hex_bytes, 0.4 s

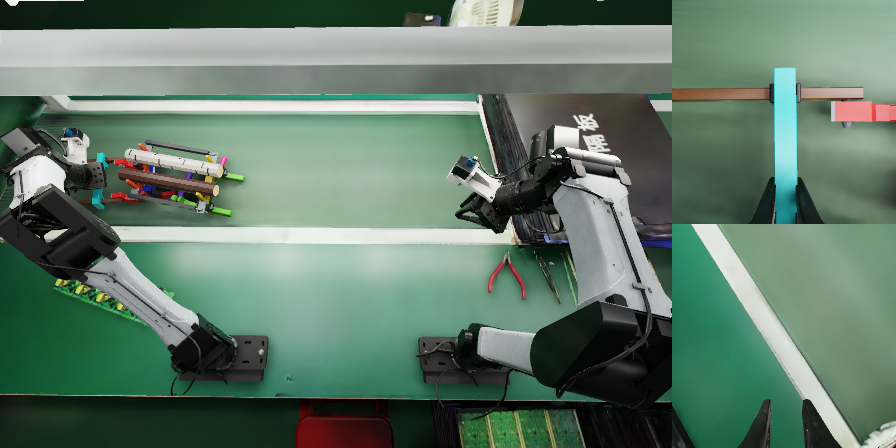R 260 592 274, -43 88 21, 55 7 83, 24. L -659 716 434, -25 86 44, 96 18 19, 14. Camera 773, -1 92 38, 100 2 0

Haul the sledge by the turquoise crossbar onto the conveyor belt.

800800800800800800BEB79874D83864F7E56A4FFF
